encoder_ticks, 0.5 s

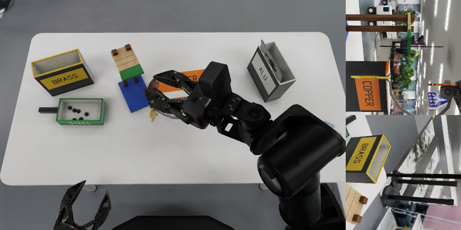R joints -18 -15 18 -146 -24 77 20, 429 54 319, 53 78 -34, 83 -56 0, 34. L joints 4 61 -76 -84 -7 -70 65, 224 216 110, 91 -40 10, -41 -91 1, 67. Camera 145 8 848, 37 -1 -93, 0 -100 1
1846,1872,2254,388,1775,2926,2277,34,2097,2744,1185,1093,1972,1252,2787,67

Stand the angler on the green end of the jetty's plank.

1856,2043,2368,418,1782,2983,1896,22,2108,2736,1193,1109,1962,1248,2799,68
